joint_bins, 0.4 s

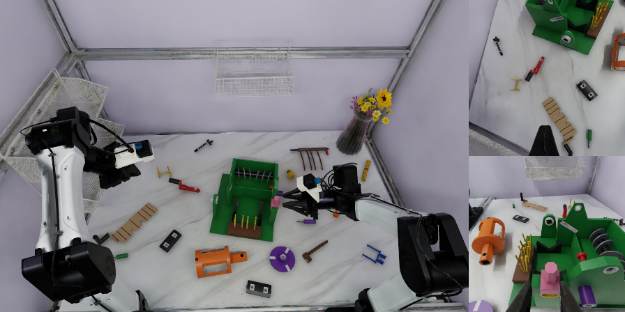R joints 5 90 43 0 -69 -46, 308 -116 149, 16 95 -27, 99 -16 1, 25. L joints 17 93 109 -92 30 90, 317 311 294, 33 -43 -84, -94 -27 -23, 0. Camera -116 60 878, 64 -2 -77, -2 -100 0

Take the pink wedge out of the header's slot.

137 133 125 151 135 145 69 128 128 128 128 128 128 0
